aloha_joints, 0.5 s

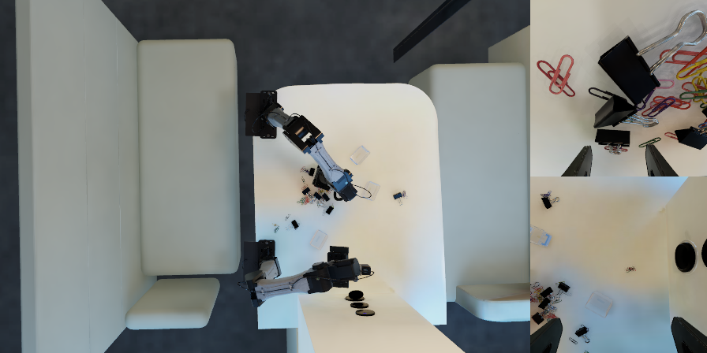R joints 16 77 99 -85 8 14, 269 -256 306, 47 -1 -88, 0 -100 2, 92. L joints -47 116 83 -70 8 -29, 203 62 36, -26 7 -96, -28 -96 1, 45. Camera -43 46 2005, 2 0 -100, 100 1 2
[-0.812, 2.027, 1.456, -1.230, 0.140, -0.507, 0.49, 0.288, 1.344, 1.728, -1.485, 0.148, 0.246, 1.00]

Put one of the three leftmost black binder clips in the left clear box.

[-0.815, 2.044, 1.394, -1.200, 0.151, -0.510, 0.49, 0.288, 1.344, 1.728, -1.485, 0.148, 0.246, 1.00]
